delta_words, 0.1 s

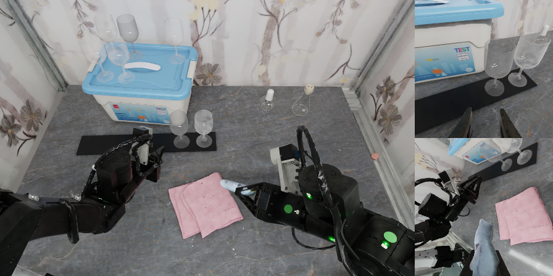R 73 495 212, -70 51 51, 65 75 15, 21. L -151 607 396, 33 32 89, 94 2 -35, 33. Camera 712, -1 81 58, 100 1 0

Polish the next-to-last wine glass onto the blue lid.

R tipaway 0 close 21 L right 21 down 29 away 17 tipaway 4 cw 3 tipright 3 close 1
